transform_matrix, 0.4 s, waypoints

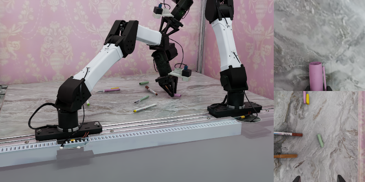R 430 -195 267, 28 51 -81, 94 4 35, 39. L 252 -169 21, -19 -29 -94, -62 78 -12, 16. Camera -898 383 376, 91 -31 -26, -32 -95 0
right matrix: -0.213 0.937 0.275 0.430 0.857 0.044 0.513 -0.195 0.469 0.345 -0.813 0.267; gripper: 0.039
left matrix: -0.761 -0.621 -0.188 0.252 -0.560 0.775 -0.293 -0.169 0.328 -0.117 -0.937 0.021; gripper: 0.016

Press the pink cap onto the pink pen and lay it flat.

right matrix: -0.196 0.948 0.251 0.431 0.861 0.045 0.506 -0.176 0.469 0.315 -0.825 0.254
left matrix: -0.754 -0.642 -0.139 0.262 -0.569 0.744 -0.352 -0.131 0.329 -0.186 -0.926 0.074; gripper: 0.000
